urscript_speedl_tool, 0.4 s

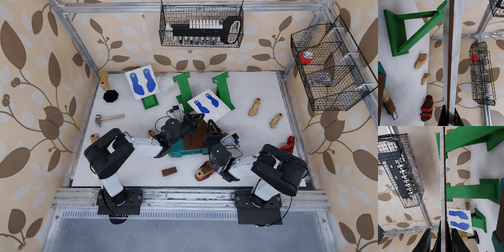R 74 765 414, -10 1 99, -15 99 -2, 25. L 41 764 453, 74 12 66, 14 -99 3, 6. Camera 947, -2 88 47, 100 2 0

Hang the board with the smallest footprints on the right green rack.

speedl(in_tool([0.013, 0.000, -0.056, -0.02, 0.00, 0.01]), a=5) # right
rq_move(187) # right
speedl(in_tool([0.000, -0.002, 0.001, 0.00, 0.00, 0.00]), a=5) # left
rq_move(255) # left
